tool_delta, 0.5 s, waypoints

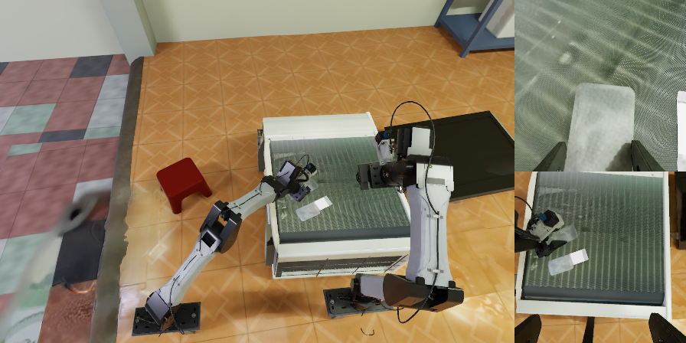R 323 666 433, -5 86 51, 99 0 11, 92. L 169 974 581, 57 72 39, 58 -2 -81, 56. Camera 1319, -2 83 56, 100 2 0

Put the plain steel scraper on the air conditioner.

R500500500 L489497508502497500527
